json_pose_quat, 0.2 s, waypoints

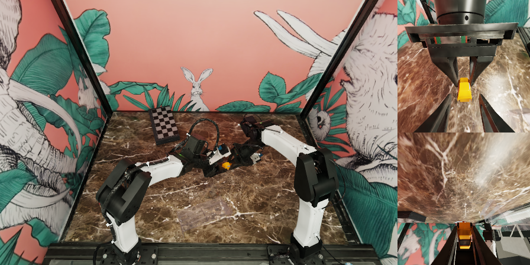R 329 -85 106, -14 52 -84, -97 -25 1, 25. L 318 -45 120, 17 -82 -55, -98 -22 2, 47. Camera -124 67 878, 64 -1 -77, 0 -100 2
{"right": {"position": [0.329, -0.085, 0.106], "rotation": [0.167, -0.758, 0.590, 0.223], "gripper": 0.025}, "left": {"position": [0.318, -0.045, 0.120], "rotation": [0.304, 0.689, -0.546, 0.367], "gripper": 0.047}}

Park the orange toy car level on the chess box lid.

{"right": {"rotation": [0.166, -0.758, 0.590, 0.223], "gripper": 0.021}, "left": {"position": [0.320, -0.049, 0.117], "rotation": [0.300, 0.694, -0.544, 0.365], "gripper": 0.058}}
